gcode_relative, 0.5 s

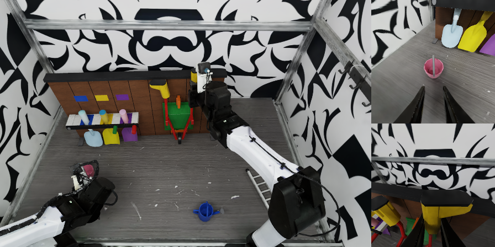R 472 -104 354, 95 29 -14, 30 -96 -1, 28. L 227 290 85, 76 41 -51, 48 -88 -1, 36. Camera -127 -58 870, 63 -2 -78, 0 -100 2

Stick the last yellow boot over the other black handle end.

T1 G91 G1 X0.7 Y-0.5 Z-15.7 A0.1 B-0.1 C-0.1 S17.7
T2 G91 G1 X0.0 Y0.0 Z0.0 A0.0 B0.0 C0.0 S35.3
